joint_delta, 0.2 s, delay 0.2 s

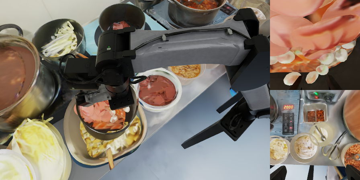R joints -13 75 98 -85 -6 -12, 267 -270 314, 46 2 -89, 1 -100 -1, 92. L joints 51 130 124 -81 11 -16, 308 562 117, 16 -8 -98, 90 -39 18, 37. Camera 111 665 591, 34 -29 -89, -64 -76 0

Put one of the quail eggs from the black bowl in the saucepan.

R500500500500500500501 L493487469537494479501
